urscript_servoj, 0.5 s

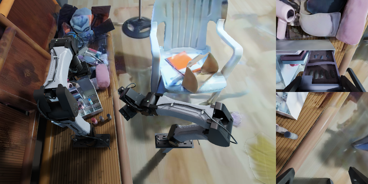R joints 64 66 48 -41 11 16, 151 18 141, 38 36 -85, 70 -71 1, 92. L joints 8 91 92 -86 -1 -16, 287 272 210, 7 3 -100, 40 -91 0, 65. Camera -170 -28 856, 50 0 -87, 0 -100 0
servoj([1.1131, 1.1587, 0.8461, -0.7183, 0.1941, 0.2849]) # right
rq_move(1) # right
servoj([0.1328, 1.5949, 1.6035, -1.4980, -0.0096, -0.2822]) # left
rq_move(74) # left

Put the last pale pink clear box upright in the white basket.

servoj([0.1384, 1.5896, 1.3771, -1.3710, 0.0140, -0.2848]) # left
rq_move(81) # left
